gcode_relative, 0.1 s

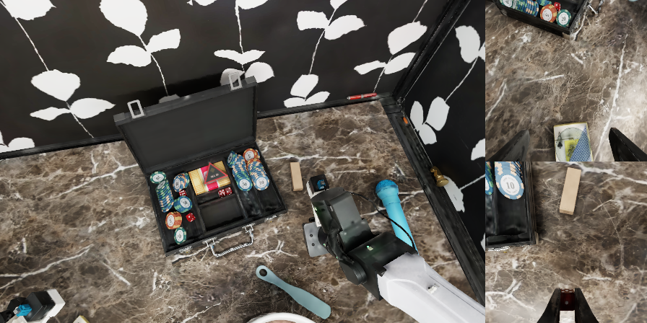R 398 -210 72, 52 -1 -85, 3 -100 3, 15. L 297 298 117, 37 -55 -75, -83 -56 1, 80. Camera 211 -9 766, 47 -9 -88, -19 -98 0

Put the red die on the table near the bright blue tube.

T1 G91 G1 X-7.8 Y-12.2 Z-0.7 A0.1 B0.1 C-0.2 S0.0
T2 G91 G1 X0.0 Y0.0 Z0.0 A0.0 B0.0 C0.0 S80.0
